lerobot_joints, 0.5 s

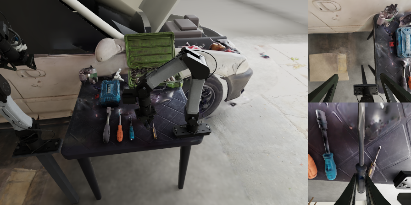R joints 79 90 53 -55 0 70, 48 -150 54, -1 -3 -100, 15 -99 2, 20. L joints 12 78 98 -85 6 12, 273 431 309, 43 -1 -90, -2 -100 0, 92. Camera -593 -101 730, 76 -11 -64, -14 -99 0
{"right_j1.pos": 78.8, "right_j2.pos": 90.0, "right_j3.pos": 53.1, "right_j4.pos": -54.8, "right_j5.pos": -0.5, "right_j6.pos": 69.8, "right_grip.pos": 22, "left_j1.pos": 12.0, "left_j2.pos": 77.6, "left_j3.pos": 97.5, "left_j4.pos": -85.0, "left_j5.pos": 5.8, "left_j6.pos": 12.1, "left_grip.pos": 100}

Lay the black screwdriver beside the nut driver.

{"right_j1.pos": 84.9, "right_j2.pos": 94.9, "right_j3.pos": 54.2, "right_j4.pos": -50.3, "right_j5.pos": -0.6, "right_j6.pos": 84.8, "right_grip.pos": 0, "left_j1.pos": 12.0, "left_j2.pos": 77.6, "left_j3.pos": 97.5, "left_j4.pos": -85.0, "left_j5.pos": 5.8, "left_j6.pos": 12.1, "left_grip.pos": 100}
